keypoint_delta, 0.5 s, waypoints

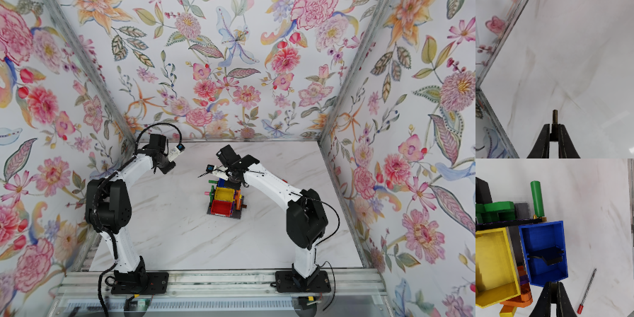R -24 734 488, -14 89 43, 27 -38 88, 6. L -345 781 611, -6 85 53, 66 44 -61, 11. Camera 901, 0 77 64, 100 0 0

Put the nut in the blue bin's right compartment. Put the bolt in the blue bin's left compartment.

R500498500494495510491500498 L519438463509506482537516479
